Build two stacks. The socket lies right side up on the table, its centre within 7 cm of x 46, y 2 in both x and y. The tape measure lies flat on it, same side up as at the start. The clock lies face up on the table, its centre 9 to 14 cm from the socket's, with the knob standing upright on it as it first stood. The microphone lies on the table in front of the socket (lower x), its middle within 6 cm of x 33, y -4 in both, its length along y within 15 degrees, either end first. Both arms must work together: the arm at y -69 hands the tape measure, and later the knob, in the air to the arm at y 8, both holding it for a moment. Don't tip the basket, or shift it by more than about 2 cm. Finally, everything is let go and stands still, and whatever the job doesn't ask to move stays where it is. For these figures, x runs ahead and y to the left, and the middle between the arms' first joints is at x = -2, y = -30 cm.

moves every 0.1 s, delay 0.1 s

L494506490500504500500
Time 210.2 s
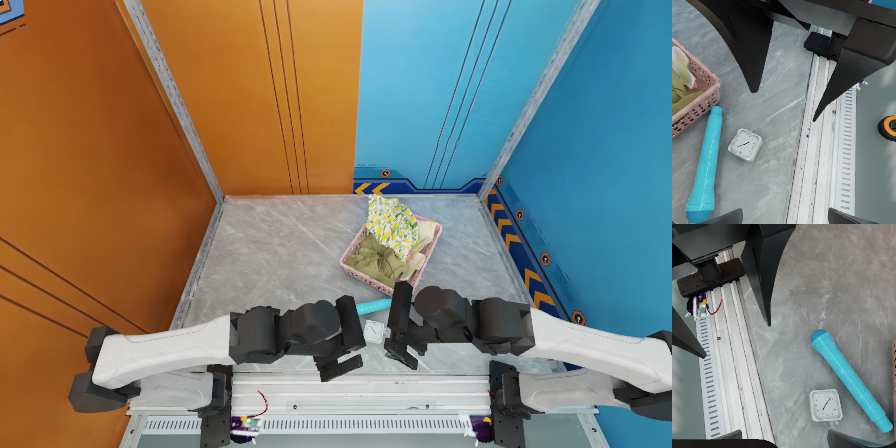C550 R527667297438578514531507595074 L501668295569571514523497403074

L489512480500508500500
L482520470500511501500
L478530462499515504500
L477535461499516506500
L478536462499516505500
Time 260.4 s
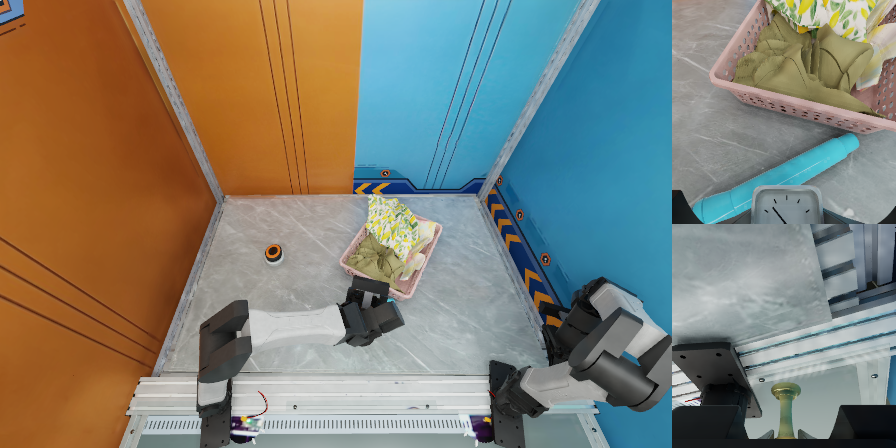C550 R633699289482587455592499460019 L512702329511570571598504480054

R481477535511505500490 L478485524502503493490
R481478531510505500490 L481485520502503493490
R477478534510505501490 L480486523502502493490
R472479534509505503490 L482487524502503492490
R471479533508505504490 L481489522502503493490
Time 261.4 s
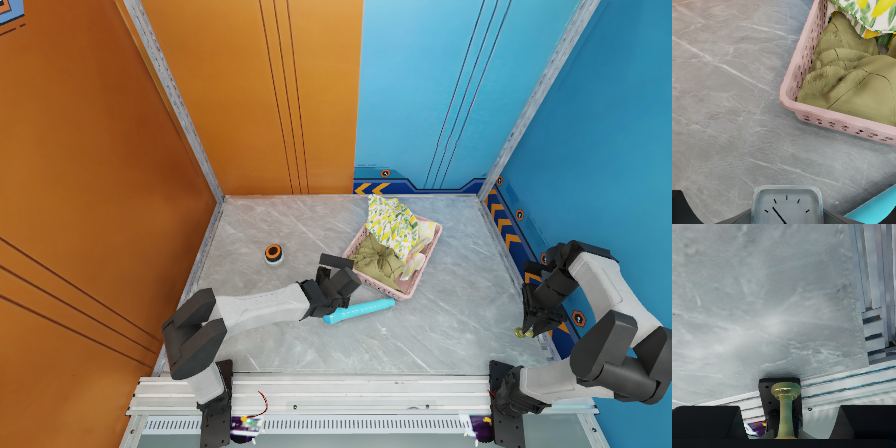C550 R620691315482595474592507460019 L492703346512571569598502480054

R455484532503505510490 L485490525504504494490
R463486524501505509490 L490489519504504494490
R461486521500506509490 L489489520504503494490
R458486521500506509490 L489488521505504494490
R452485524500504509490 L486489525505503494490
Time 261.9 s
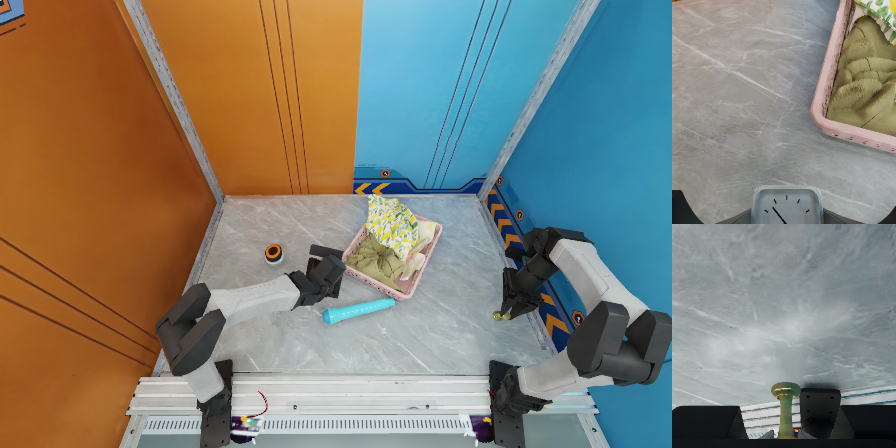C550 R608688325475594477590514460019 L487705354514572568598501479054

R459485519500504508490 L487490521505502494490
R458486518499505508490 L489491521504503495490
R456486517498505508490 L490493521504504495490
R449486518497504509490 L488495525504503495490
R456487515497504508490 L490496522504502496490
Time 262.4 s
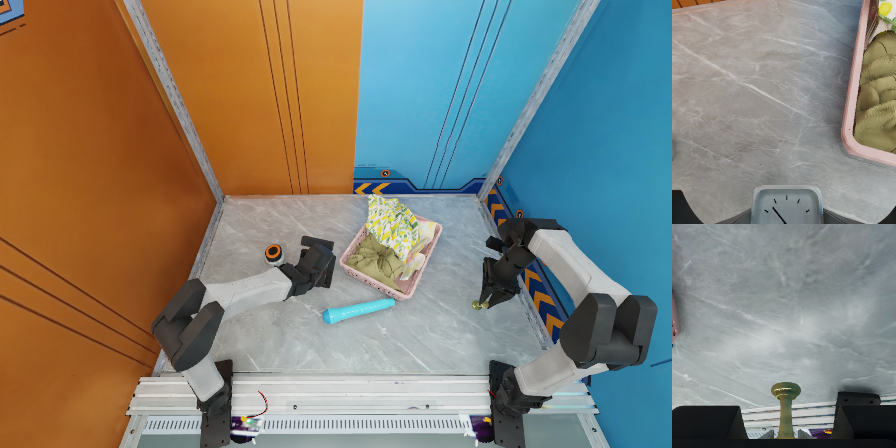C550 R594686332470592476590519460019 L480705363516571569598499479054

R456487512496505508490 L491499521504503497490
R454486511496505508490 L492502521503503498490
R447486512495505509490 L491504524502503498490
R454487509496504508490 L492501522503502498490
R454487506495505508490 L495497523504502497490
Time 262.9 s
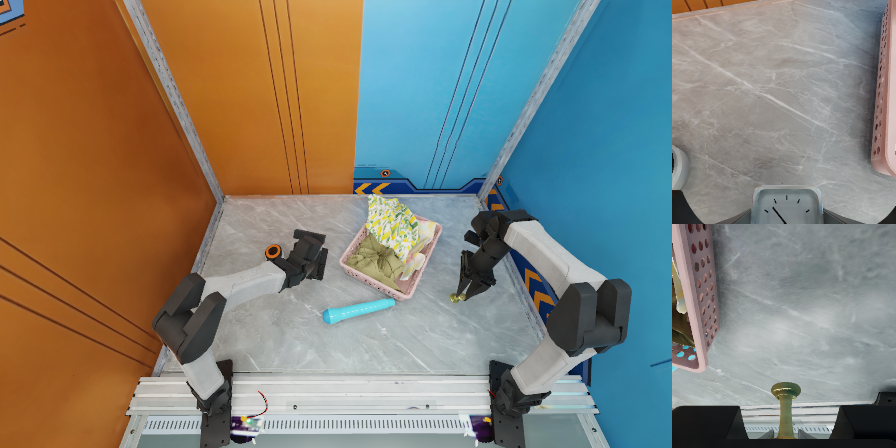C550 R579685336465590473588522459019 L474708369515572568598500479054

R452487505495505507490 L498492525505503496490
R445487505495504507490 L498491529506503495490
R453487503496504507490 L498491526506502496490
R453488500495504507490 L498492524506502496490
R452488499495505506490 L500493522505502496490
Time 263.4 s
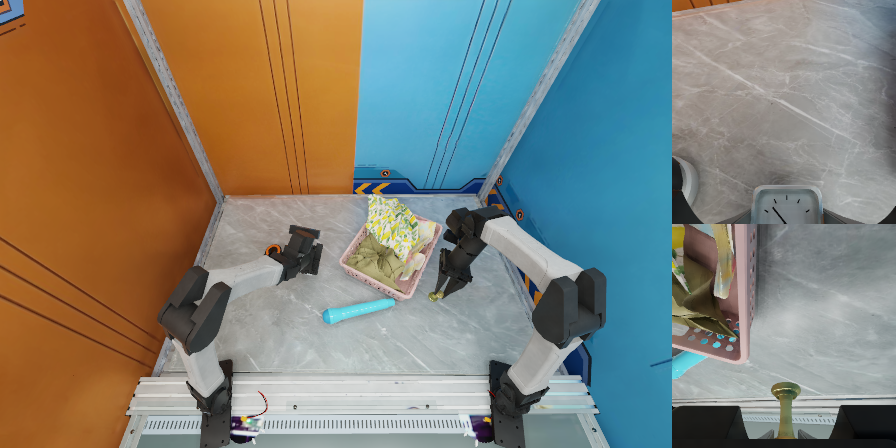C550 R565684336462587469587522456019 L471710375516572568598499478054

R445488499495504506490 L499494523505502496490
R452489499496503506490 L499493521506502496490
R452489497496504506490 L500494519506502497490
R452489496496505505490 L501495517506502497490
R446489494495505505490 L501497517505502497490
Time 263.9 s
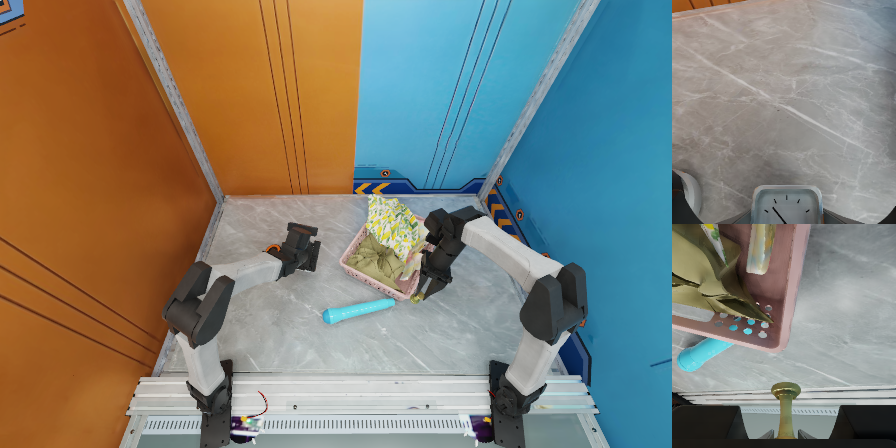C550 R551683335461585465586521454019 L469712379517572568597499477054

R452489494496504506490 L500495516505501497490
R453490492495504505490 L500494516506501497490
R453490491495504505490 L501494516506501496490
R447490488495504504490 L502495516506501496490
R453490488496503505490 L501496514505501497490
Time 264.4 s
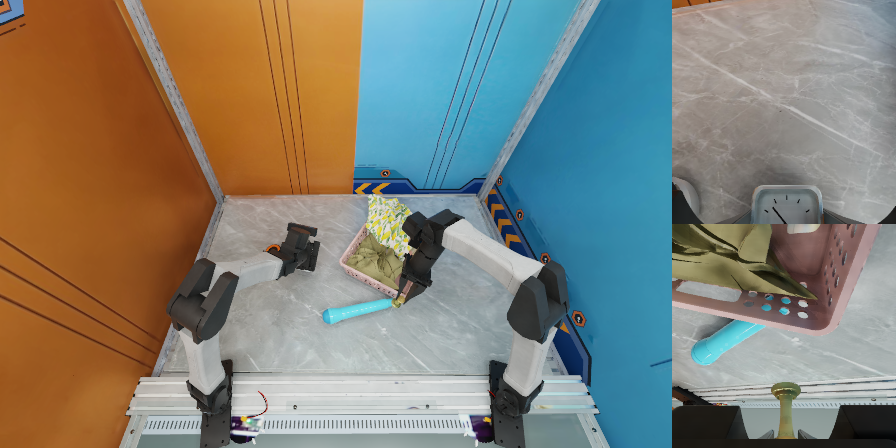C550 R535684331460584463586520453019 L469715381517572567597498477054

R453489487495504505490 L501497512505500497490
R453489487495505504490 L502497511506501497490
R452490488495504504490 L502497511506501497490
R452490485495503504490 L502498510505500497490
R456490485494503504490 L500501507504500497490
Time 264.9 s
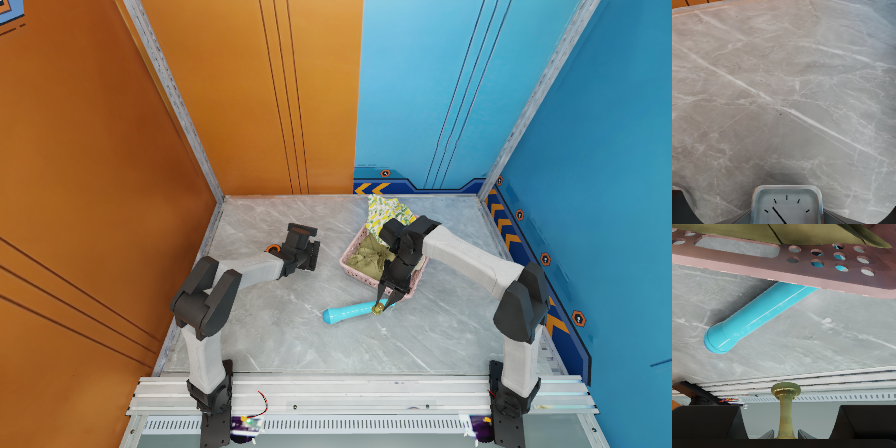C550 R521684326460583460586519452019 L469717383518571568597498476054

R463490488495504504490 L500501506504500498490
R467489490495504504490 L499501506504500498490
R471489491496503504490 L499501505504500498490
R473489491496502504490 L498502504503500498490
R476490491496502504490 L498502503503500498490
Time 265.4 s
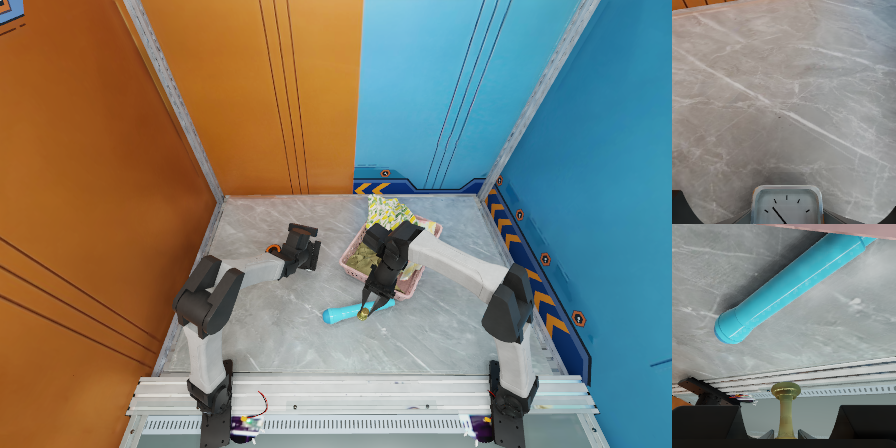C550 R512684323459582460584517449019 L470717384519570569597498476054

R481490492496501504490 L497502502
R482490492496501504490 L497502502
R481490492496501504490 L497503501
R480490491496501504490 L496504500
R479490490496500504490 L496504500
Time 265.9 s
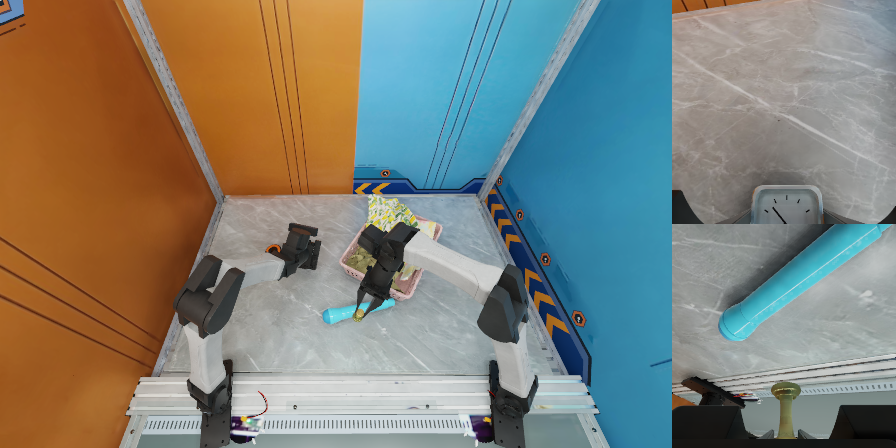C550 R510684322458581459584517448019 L470718384519569570597497476054

R481490491497500504490 L496504500
R484490492497500504490 L498501501
R487490493497500503490
R488490493497500503490
R489490493497500503490
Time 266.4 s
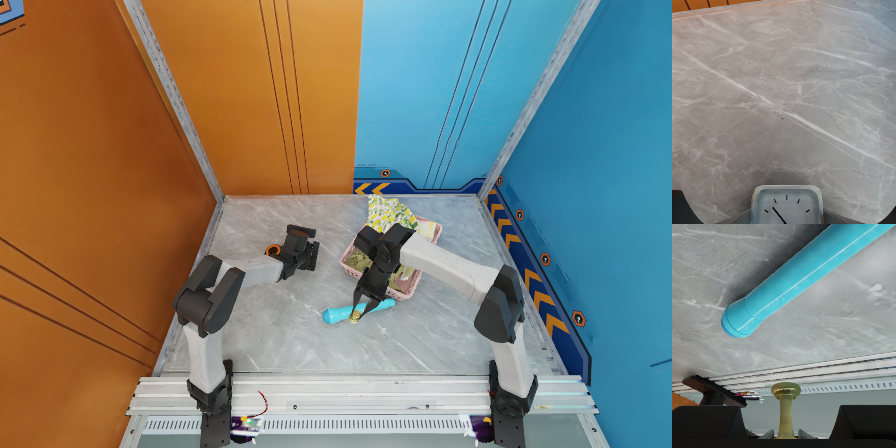C550 R507684322458581459584517448019 L469719384520568571597496476054

R490490492497500503490
R492492492497500503490
R495494494497500502490
R498497498
hold
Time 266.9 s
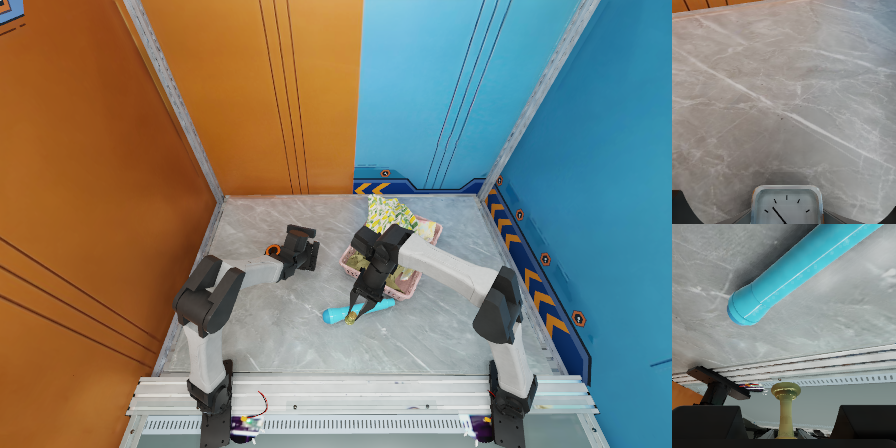C550 R505681320456579457583518448019 L469719384520568571597497476054

hold
R502501500
R502501500
R502501500
R502501500
R502501500
R502501500
R502501500
R502501500
R502501500 L500499500500500500522
L500500500500500500522
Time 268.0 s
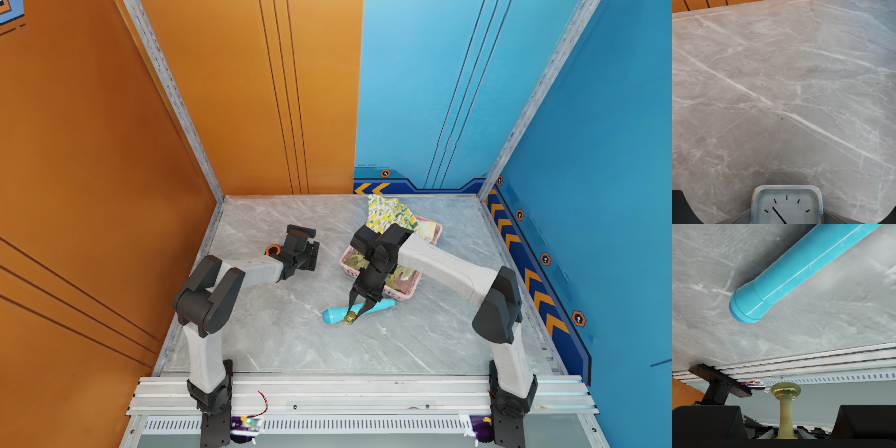C550 R504681320455578457583518448019 L469719384520568571597497476054

L500499500500500500521
hold
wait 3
L498489493501501501500
L497478486502501501500
L496463471505502501500
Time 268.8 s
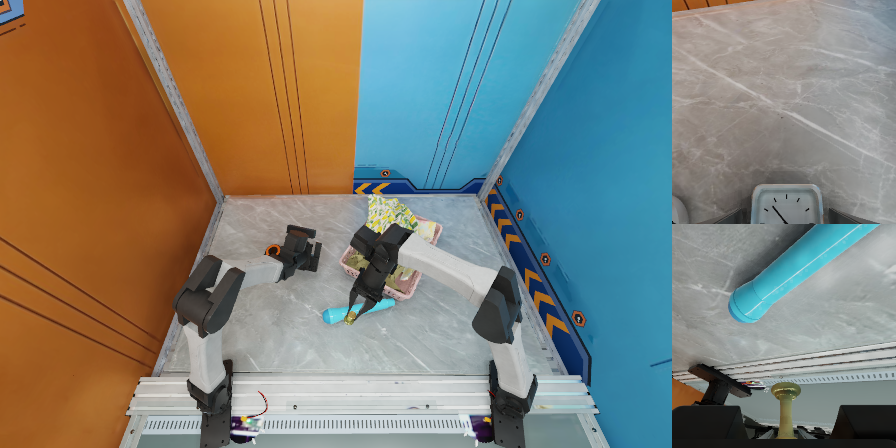C550 R504681320455578456583518448019 L468719383519569570597497476075

L497448460509503500500
L501445449511504500500
L504449442512504501500
L502463446510503502500
L498474453508501503500
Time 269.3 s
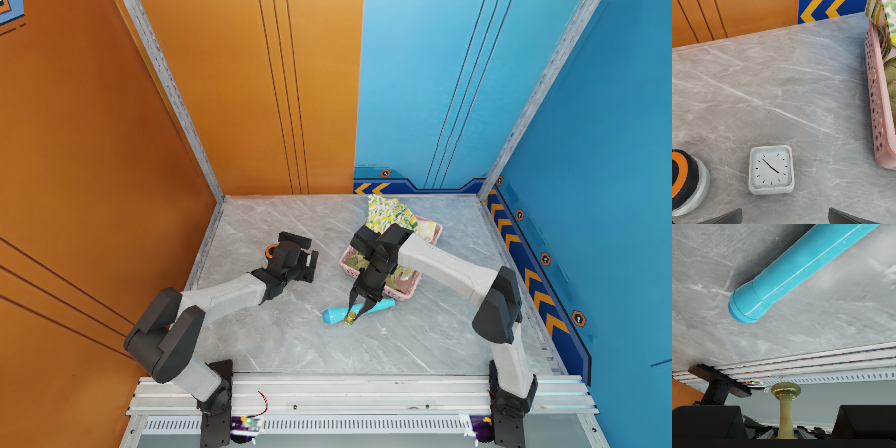C550 R504681320455578456583518448019 L470700364528557577595498468075

L495480459507499503500
L493488471504498503500
L495487469505498503500
L497486467506499502500
L499485458507500502500
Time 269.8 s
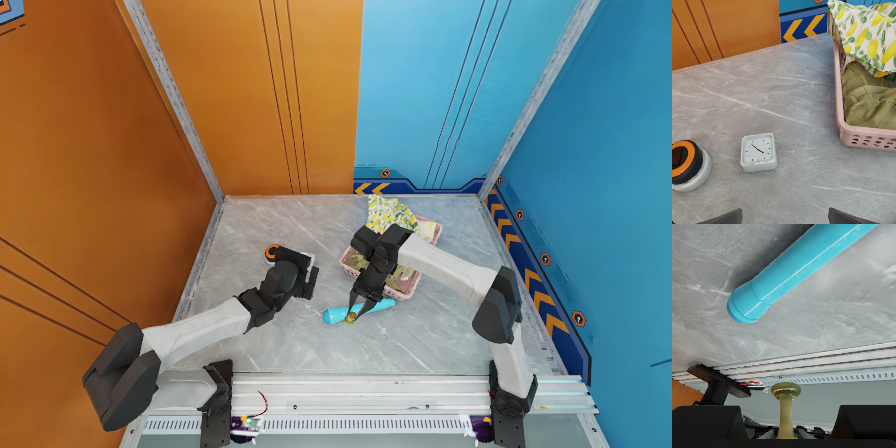C550 R505681320456578456583518448019 L471693350530551581593503463075

L497488468506499501500
L498489470507498501500
L499491468508498501500
L503490461509499501500
L500490471507498500500
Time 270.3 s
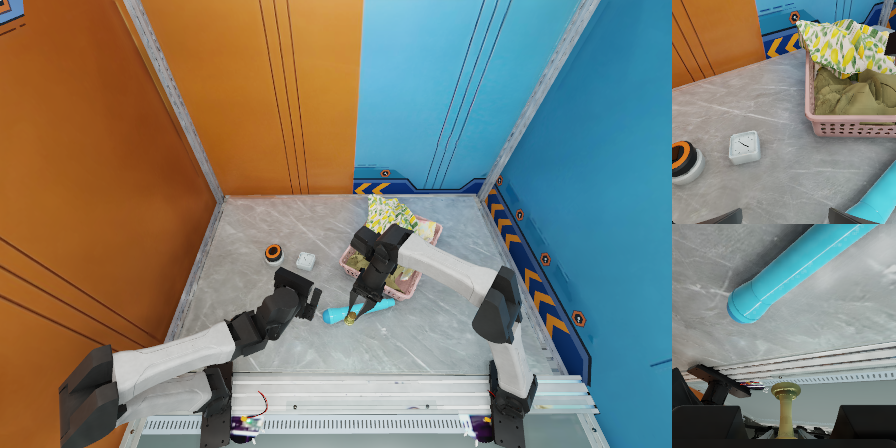C550 R505681320456578456583518448019 L475688336537542583590508456075

L502490475508496500500
L506493474509497500500
L513494467511499500500
L509493477509498498500
L513492483510497495500
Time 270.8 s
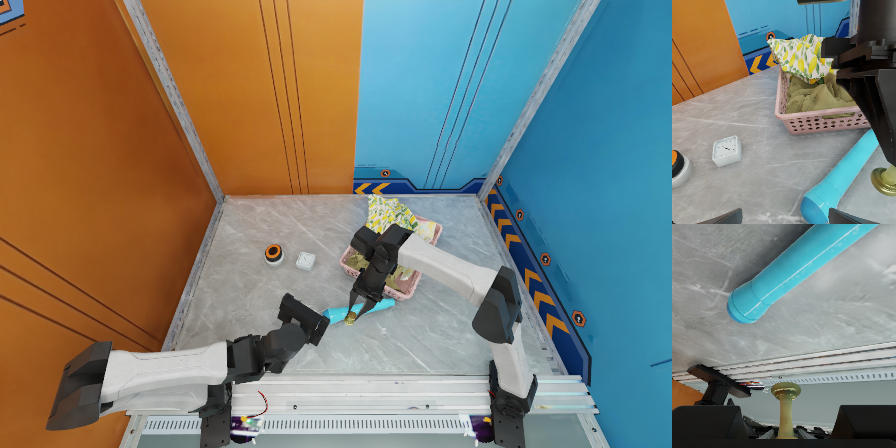C550 R505681320456578456583518448019 L481686322543533584586515451075

L519495483511497495500
L522498481510498496500
L524498481510499496500
L520495487509498494500
L518495489508498494500
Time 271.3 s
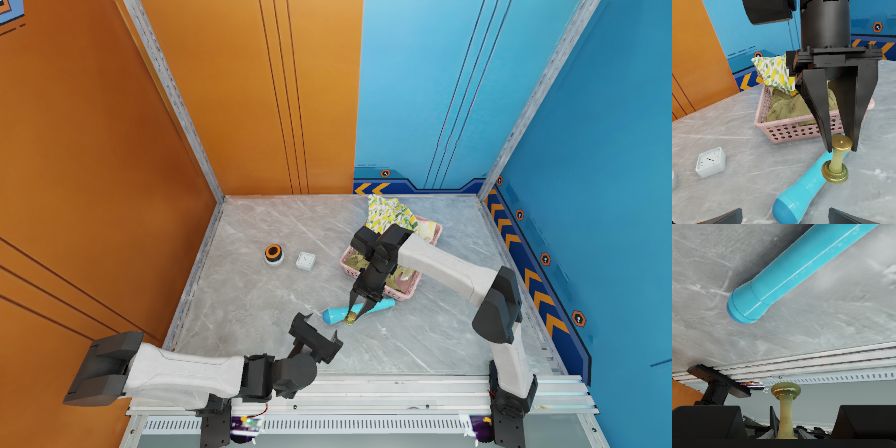C550 R505681320456578456583518448019 L490688316545524586585519450075

L515495491506498495500
L513494492505498495500
L511495493505498495500
L510495493504499495500
L507494496503499496500
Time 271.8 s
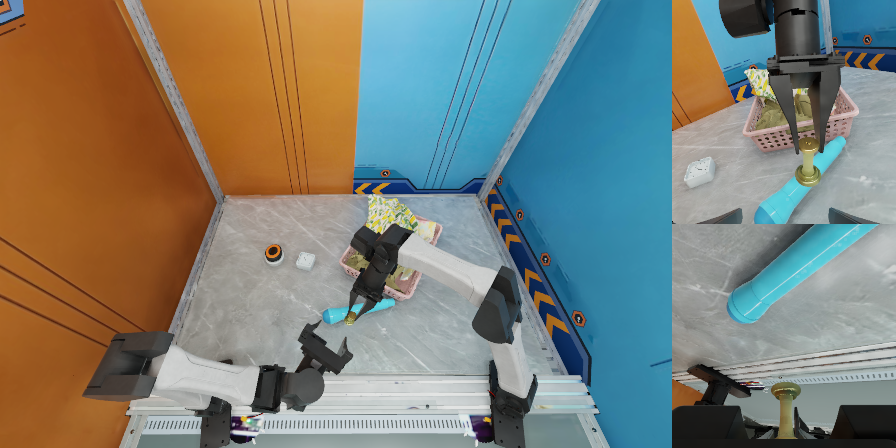C550 R505681320456578456583518448019 L495689313547517587584520450075

L506495496503499497500
L506497495503499498500
L507500493503499499500
L507500493503499498500
L505498495502499498500
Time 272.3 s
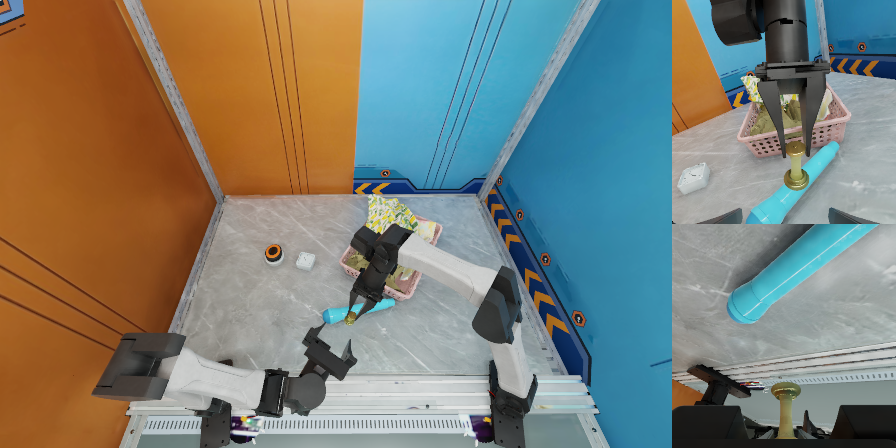C550 R505682320456578456583518448019 L498689311548515586584520450075

L503496497501498497500
L501495499501498498500
L501496499
L501496498
L501497498
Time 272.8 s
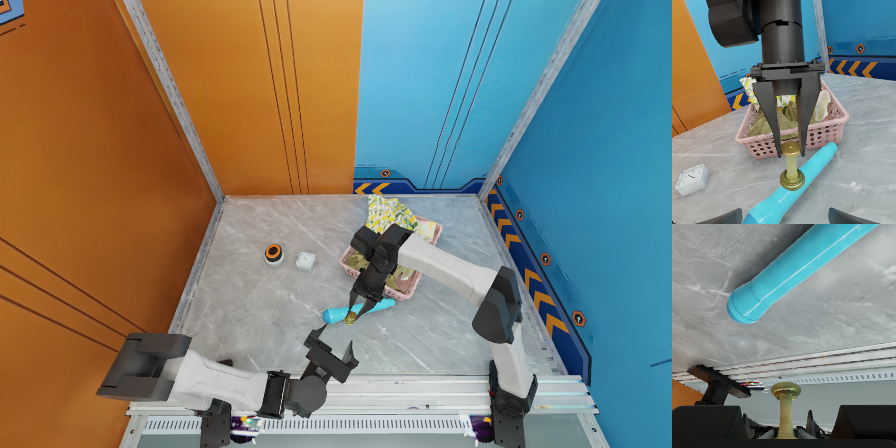C550 R505682320456578456583518448019 L498688311548514587584520450075

L502497498
L502498499
L502497500
L502497500
L503497499
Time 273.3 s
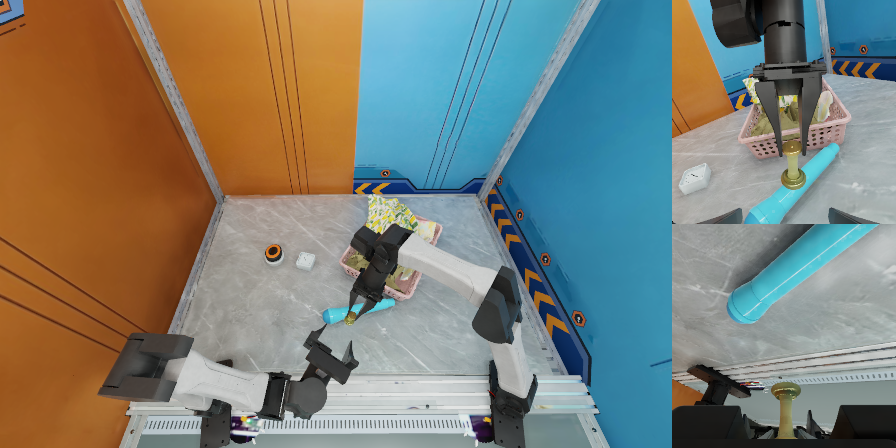C550 R505682320456578456583518448019 L498689311547513587585520451075

L503497499
L503497499
L502498500
hold
hold
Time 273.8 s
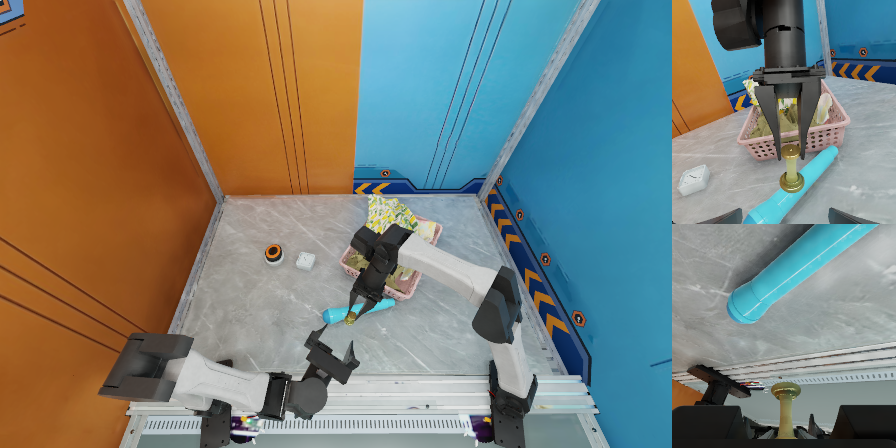C550 R505682320456578456583518448019 L499688311547512587585519451075

hold
L506501506500500500472
L513502513500500500472
L517502517500501500486
L516501519499501499507
L514499514
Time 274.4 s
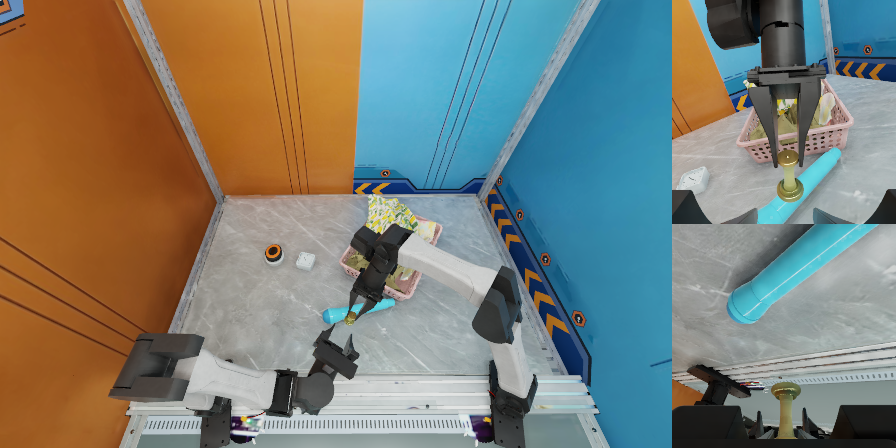C550 R505682320456578456583518448019 L502689315545513589586521454048

L513499511499503499500
L511501510500503499500
L509502510
L507502509
L507500508
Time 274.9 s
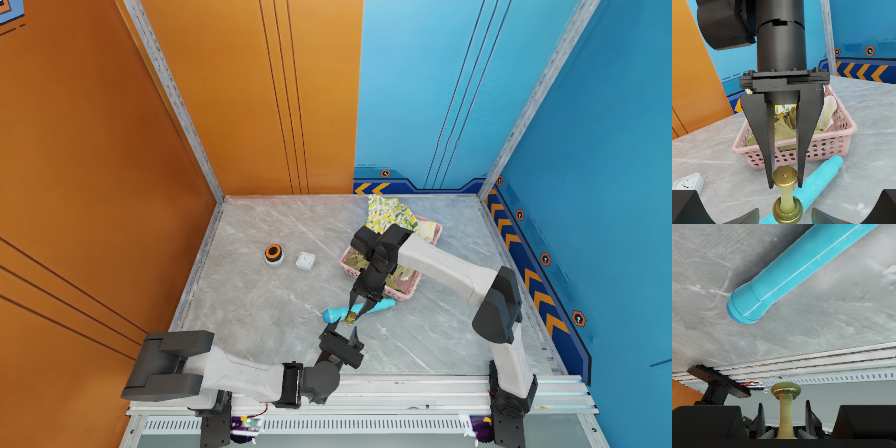C550 R505682320456578456583518448019 L504689318545513588586520453045

L508499509
L508500509
L506501507
L505501505
L504500503
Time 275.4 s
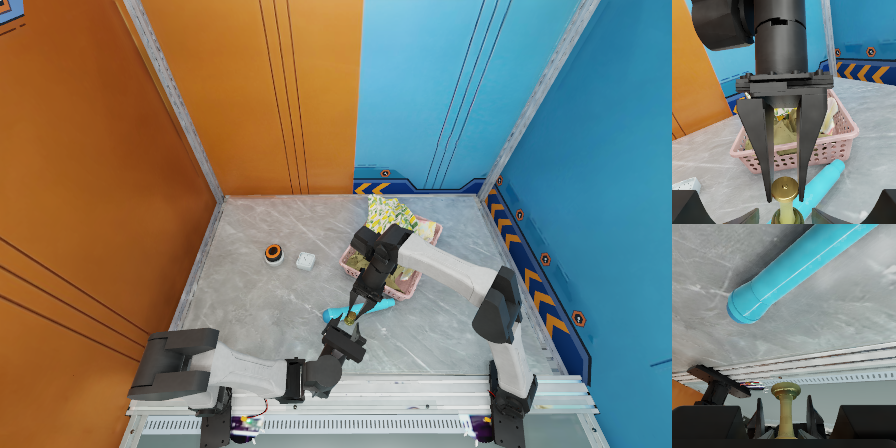C550 R505682320456578456583518448019 L506689321546512588586520453045

L503500503
L503500502
L502500503
L502500502
hold
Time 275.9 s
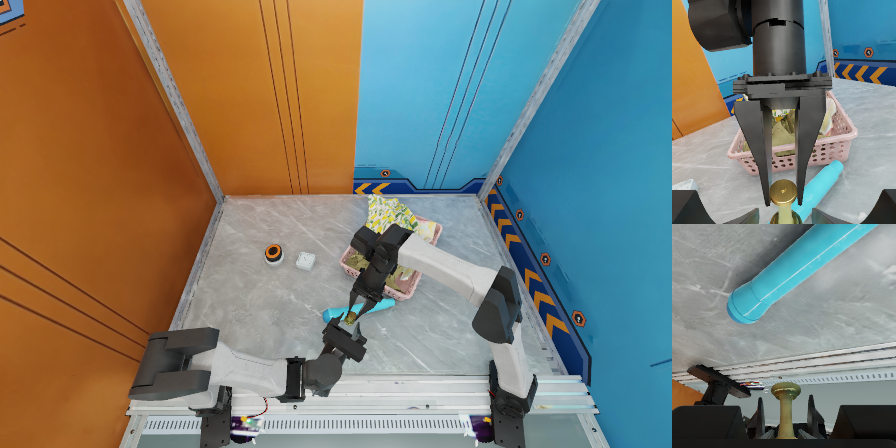C550 R505682320456578456583518448019 L506689321546512588586519452045

hold
hold
hold
hold
hold
L499501500500500500460
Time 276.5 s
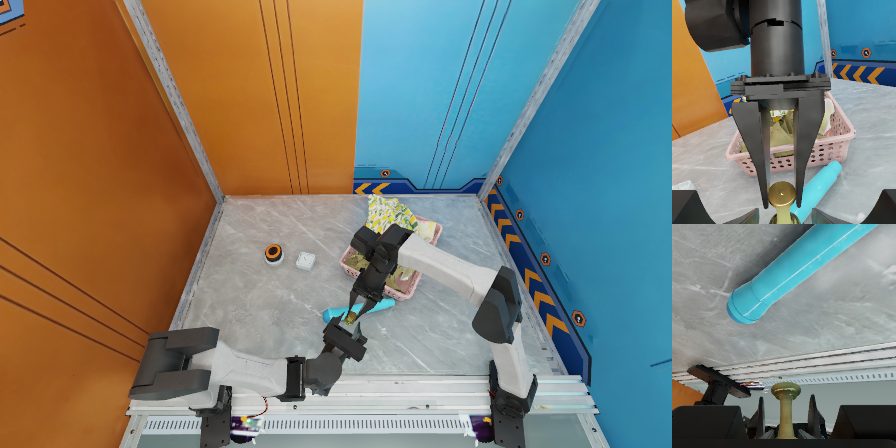C550 R505682320456578456583518448019 L507689321547512587585519451045

L500501500500500500460
L499501500500500500469
L500501500500500501488
L500501499500500501489
L500501499500500501489
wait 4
R499500500500500500529
R499500500500500500529
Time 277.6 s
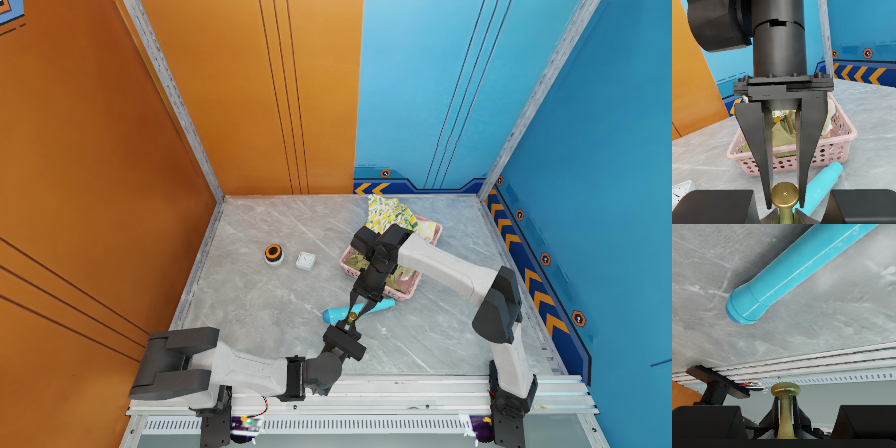C550 R505682320456579456583517448019 L507689321547512588585519452012

R499500501500501500527
R499500501500501500506
hold
hold
hold
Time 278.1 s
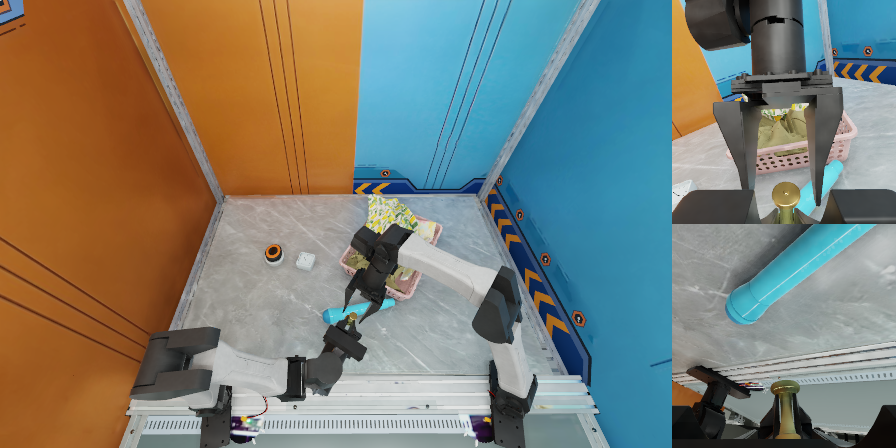C550 R505682320456579456583517447047 L507690321547513588585520452012

hold
R505493503501499501500 L491499494499499498490
R510487506 L483499487498498497490
R516484506502498501500 L476500501498496496490
R523481505503497501500 L470501518498494495490
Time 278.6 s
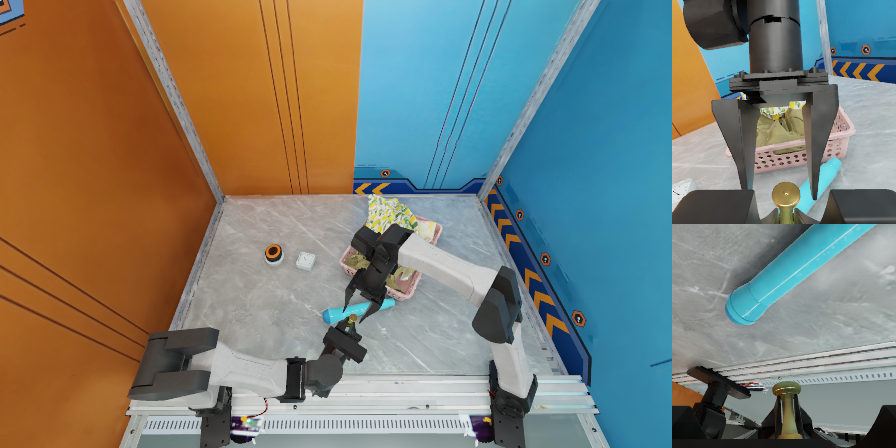C550 R506682320456579456583517447047 L506689319548513587585519450012

R527479504503496502500 L467503535498492495490
R532479500504496502500 L469505543497493494490
R536482497504495502500 L475502540497496492490
R539488495503495501500 L480499537498498490490
R531492495502495500500 L488497525499501490490
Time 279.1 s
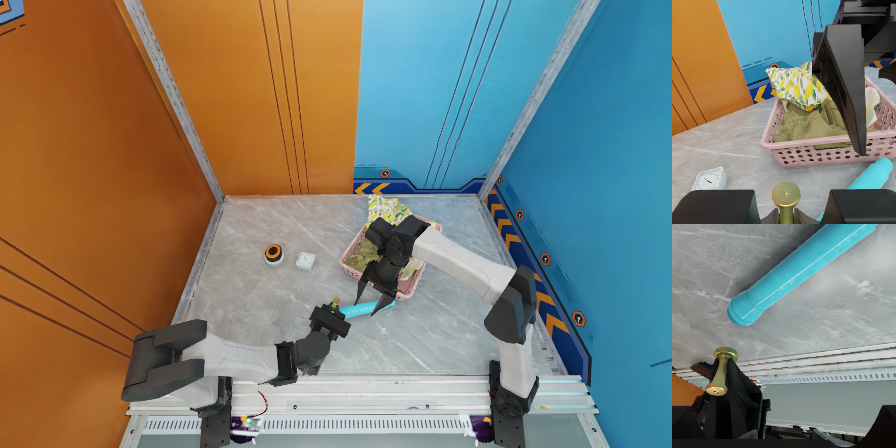C550 R515676323454579459583522449047 L494692336536516592590518462012

R531496495502495500500 L488497525499501489490
R533497495502494500500 L488499527499501490490
R538498494502494500500 L484501534499499490490
R531496496503495501500 L487503526499500492490
R530496495503495501500 L489507525499501493490
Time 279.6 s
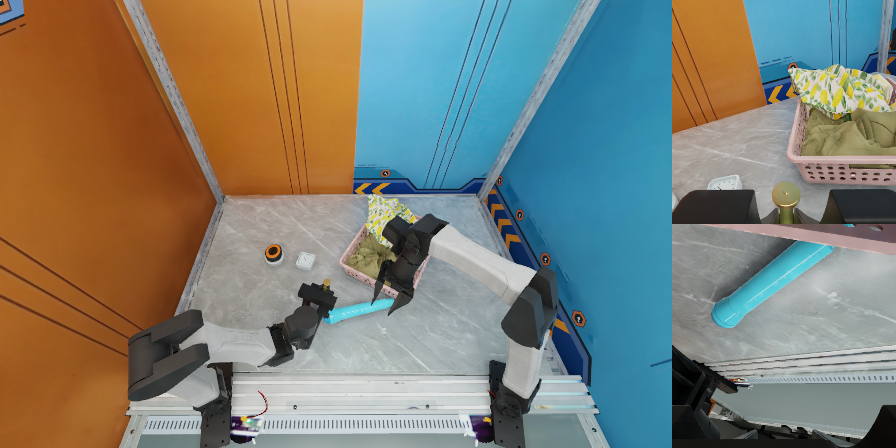C550 R526676323454579459584523451047 L487692349532515594593511466012

R529497494503494501500 L489509527499501493490
R532499494503494500500 L486509533499500493490
R527499496502495500500 L488505527500500493490
R527499495502495500500 L492501526501501492490
R527500494502495500500 L493498530502501490490
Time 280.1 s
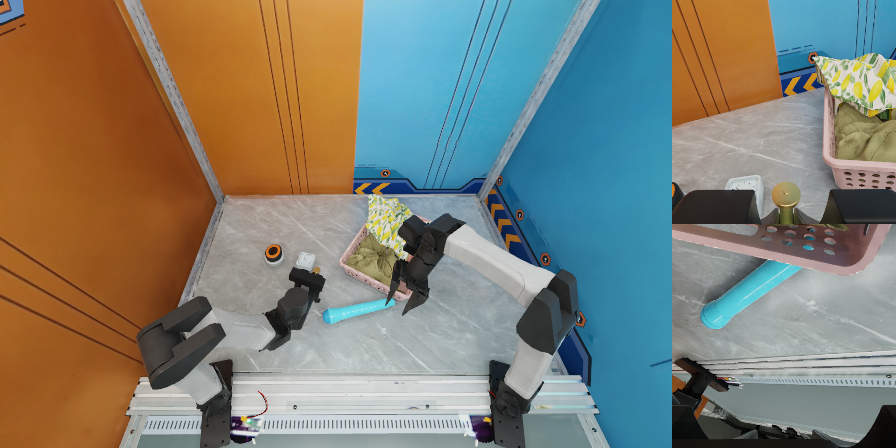C550 R534676323454579460585526455047 L480698360529518594595510469012

R530500493502495500500 L490498537502500490490
R525499495502496500500 L492495531502500491490
R524499495502495500500 L494493529503501491490
R525500494502495500500 L494494531503502490490
R525501493501495499500 L493496531503501491490
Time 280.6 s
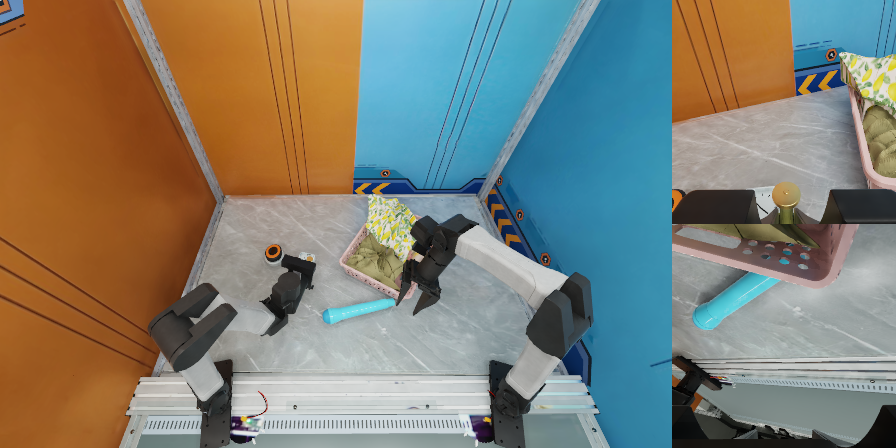C550 R541677323454579460586529457047 L474701373528518594596505471012

R526501493502496499500 L488500533503500492490
R525500493502495499500 L491502529503500492490
R521500493501496499500 L497499521503501492490
R521500495501496499500 L499501515503501493490
R521501494501496499500 L501502512504501493490
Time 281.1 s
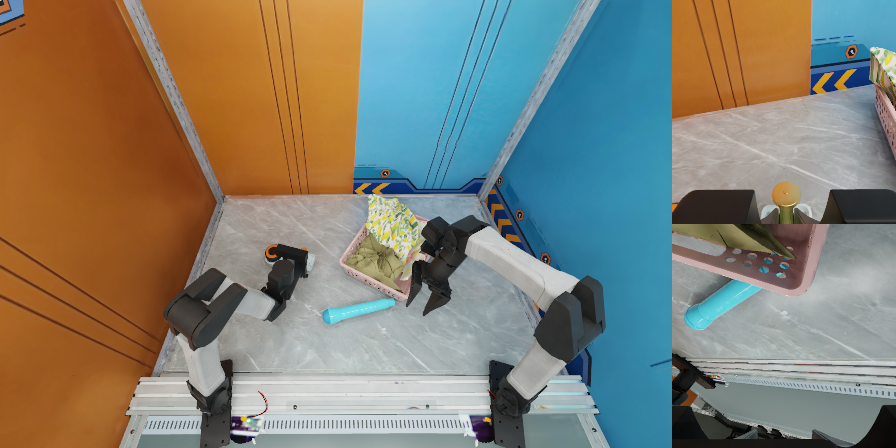C550 R547677323453579461586531459047 L469705383525519595597502474012

R518501493501496499500 L501501510504501493490
R518500493501496499500 L500503507504501494490
R517500493501496499500 L501501504505500494490
R516500494501497498500 L502499503505500494490
R513499493500497498500 L502499502504500494490
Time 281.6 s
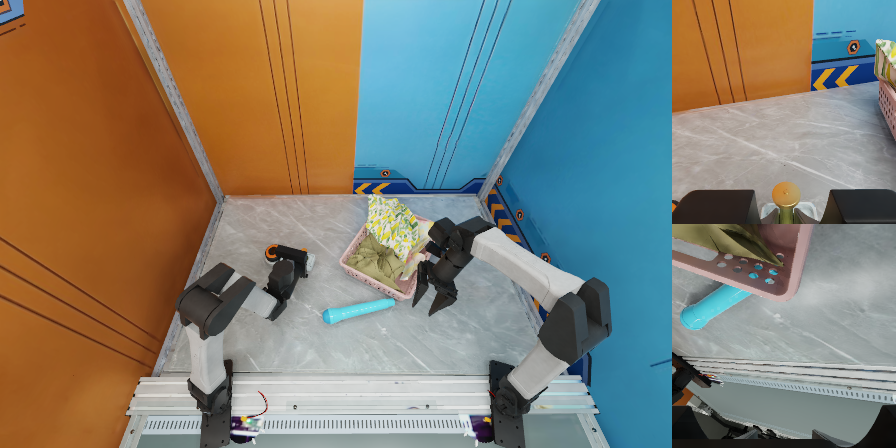C550 R551678323452579462586533461047 L468711385526519595596501474012

R510498493500497498500 L501498502504500494490
R509498493499497498500 L501497502504500494490
R509498493499498498500 L501498501504500495490
R508498493499498498500 L501499501504500495490
R507499494 L500499501503500495490
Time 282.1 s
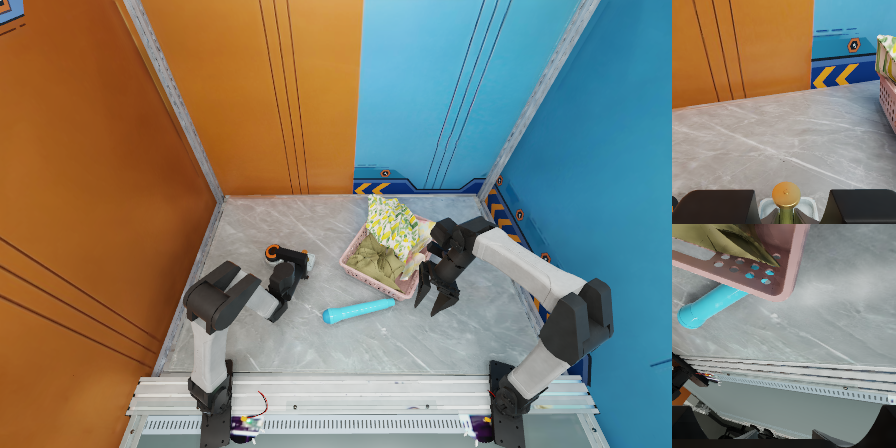C550 R553678322453579461587533462047 L469713385526518595596500474012

R505499496 L500500500503500496490
R503500498 L500499500502500496490
L500499500502500496490
L500499500502500497490
L500499500502500497490
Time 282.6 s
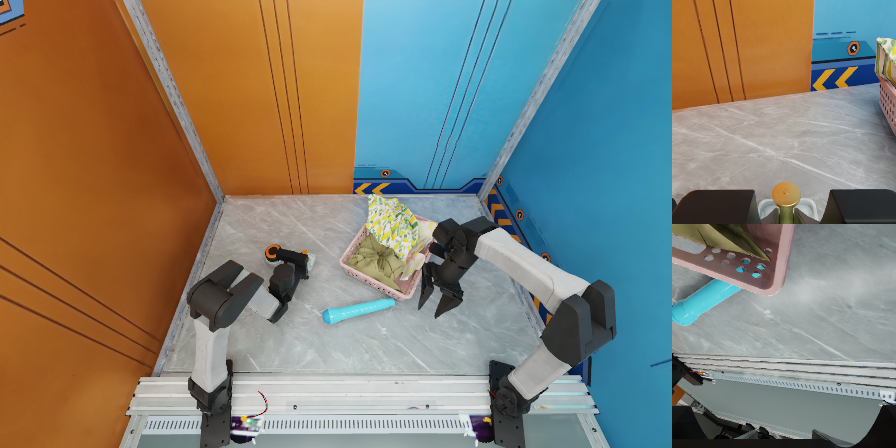C550 R554678321455580460588531463047 L469713386526516595596499474012

L500499499501500497490
L500499499501500497490
L499499499501500497490
hold
hold
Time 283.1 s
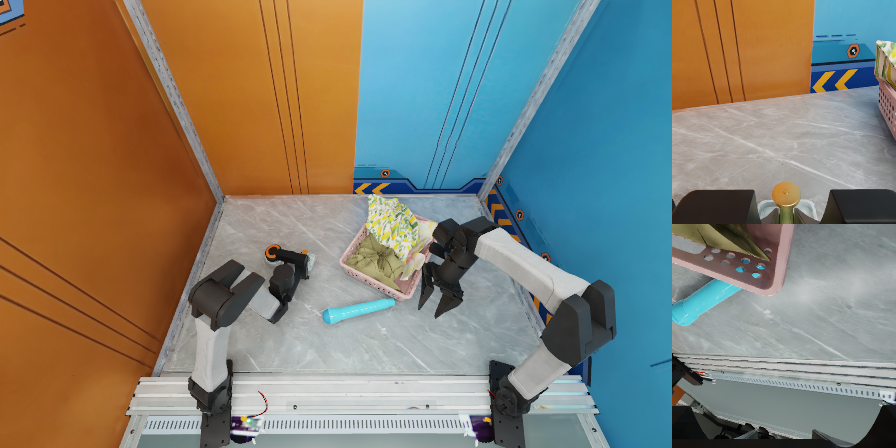C550 R554678321455580460588531463047 L469713386526515595596498474012

L498500499
L498501498
L498503498
L498504497
L499503498
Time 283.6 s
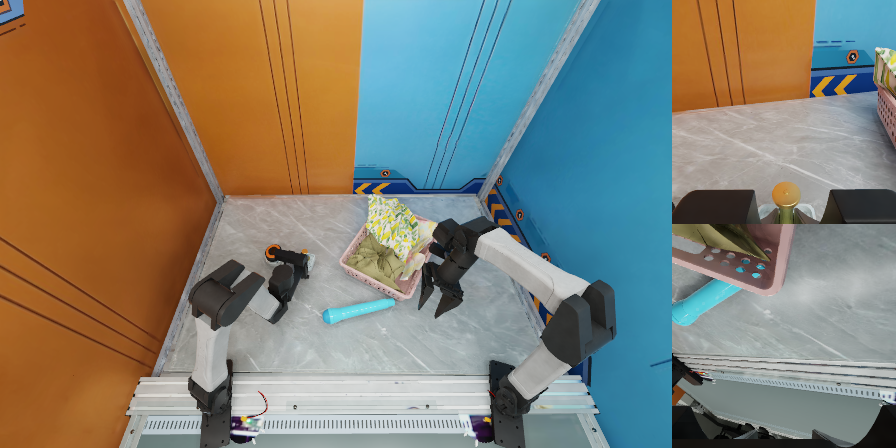C550 R554678321455580460588531463047 L469712386527513595596496474012

L499502499
hold
hold
L500501500500500500540
L500501500500500500540
L500501500500500500540
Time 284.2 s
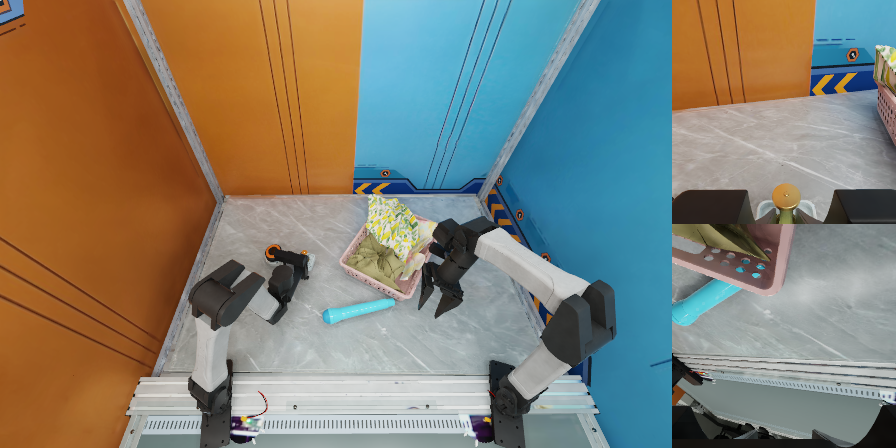C550 R554678321455580460588531463047 L469712386527513596596496474038

L500502500499500501530
L499503499499500501511
L500503499499500501506
L499503500
L499503499
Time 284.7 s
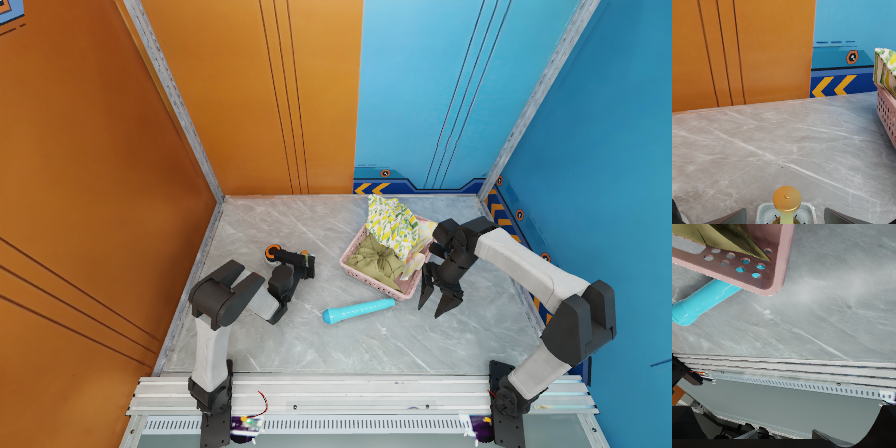C550 R554678321455580460588531463047 L469712386527513596596496474066

L499503500
L500503499
L498494490497502501500
L495484482495504502500
L500473470491509503500
L507458466491514503500
L517463464488518504500
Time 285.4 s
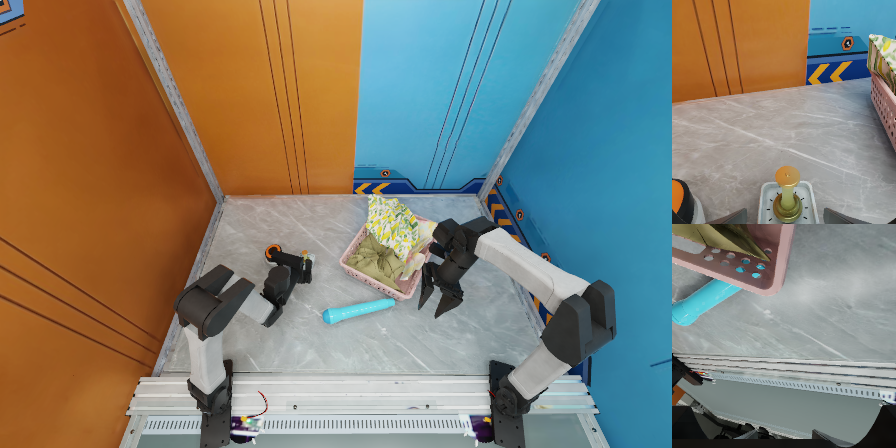C550 R554678321455580460588531463047 L468706379532520593595497468066

L523481461483520507500
L526501459478521511500
L531506460477522513500
L534498462480523513500
L534491463483524513500
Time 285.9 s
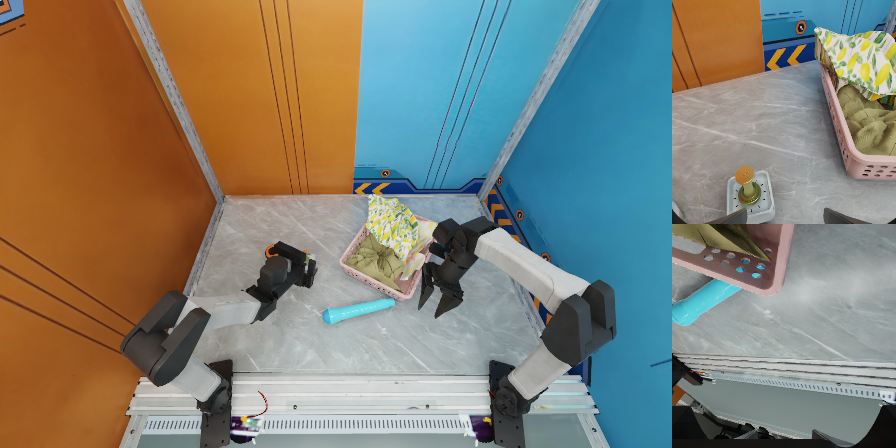C550 R554678321455580460588531463047 L476701367549541577585495448066

L532489463485523513500
L530489462485523514500
L528489461486523514500
L527489461487523515500
L526493461488523516500
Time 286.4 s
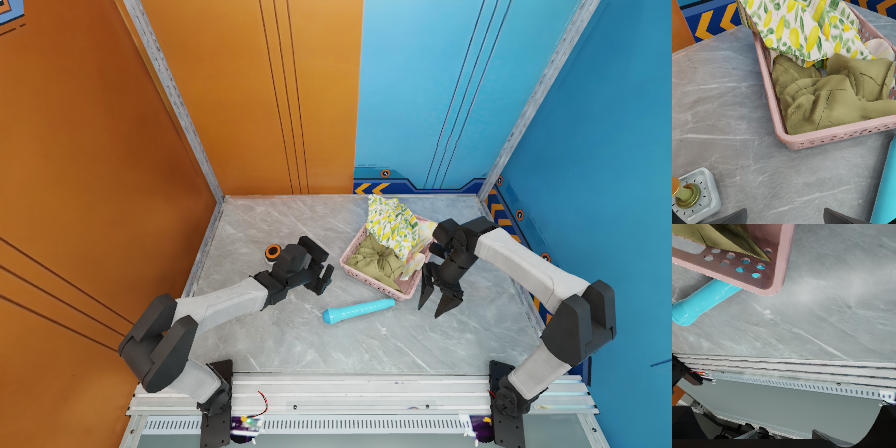C550 R554678321455580460588531463047 L488697357559560553569495428066

L525499461487523518500
L523504460487523519500
L522505460488522520500
L519503462490521519500
L518502465492520518500
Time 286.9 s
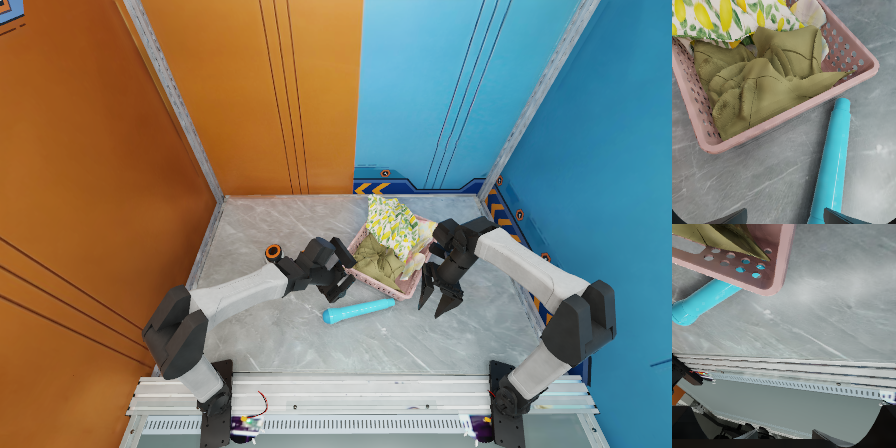C550 R554678321455580460588531463047 L499696346556578527549495413066

L509500475495514513500
L506501480496512511500
L506501483497511510500
L508498487498509507500
L510499489500509505500
